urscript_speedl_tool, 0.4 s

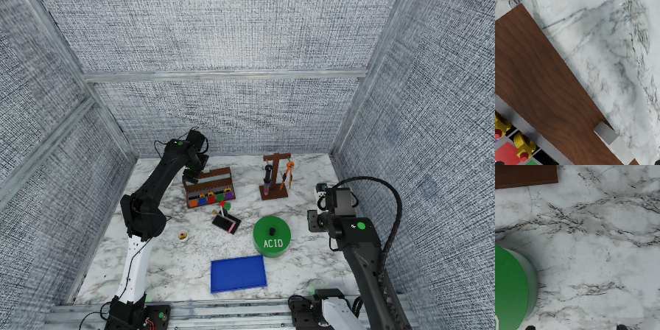R 230 645 316, -1 84 54, 100 0 3, 49. L -226 705 571, -1 94 34, 33 -32 89, 89. Camera 846, -1 76 66, 100 1 0

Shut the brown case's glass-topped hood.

speedl(in_tool([0.000, 0.000, 0.000, 0.00, 0.00, 0.00]), a=5) # right
rq_move(118) # right
speedl(in_tool([0.000, 0.007, 0.068, -0.03, 0.00, 0.00]), a=5) # left
rq_move(7) # left
